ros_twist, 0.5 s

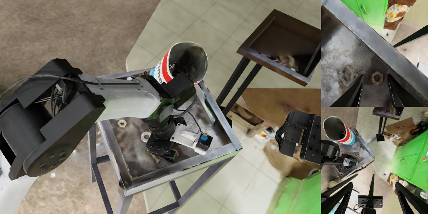R 272 -267 310, 48 2 -87, 1 -100 -2, 95. L 332 -88 15, -3 -48 -88, -98 17 -6, 53. Camera -3 -3 694, 56 -2 -83, 23 -96 18

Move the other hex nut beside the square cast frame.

right_twist: {linear: {x: 0.000, y: 0.000, z: 0.000}, angular: {x: 0.00, y: 0.00, z: 0.00}}
right_gripper: {position: 0.095}
left_twist: {linear: {x: -0.002, y: 0.003, z: -0.002}, angular: {x: 0.02, y: 0.02, z: 0.00}}
left_gripper: {position: 0.011}
